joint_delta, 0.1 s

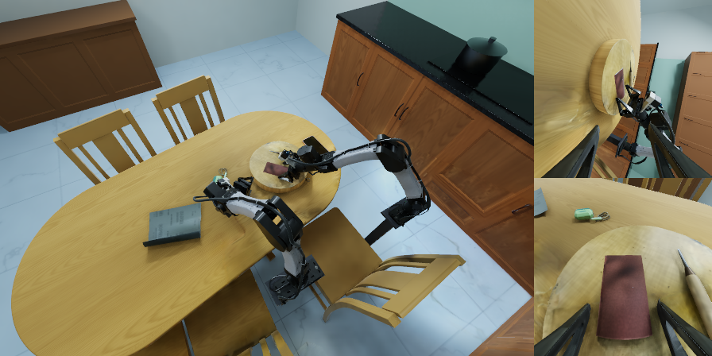R joints 42 132 90 5 1 0, 457 101 60, 60 53 -60, 67 -74 1, 85. L joints 21 107 70 -33 64 -24, 409 304 147, 47 -78 -42, 23 -34 91, 62. Camera -84 501 1007, 48 -27 -84, -49 -87 0

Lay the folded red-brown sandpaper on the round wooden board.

R500371454440498495501 L500500500500500500499
